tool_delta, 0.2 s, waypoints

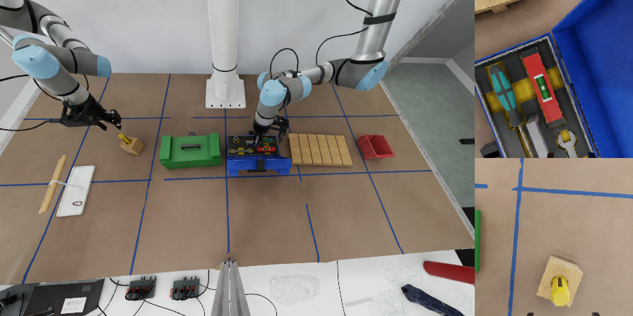R -524 605 415, 1 100 0, -99 1 -12, 59. L 127 659 395, -2 100 -3, -32 -3 -95, 34. Camera 807, 5 91 42, 100 -5 0

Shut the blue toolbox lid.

R500500500500500500499 L518548459502500553501
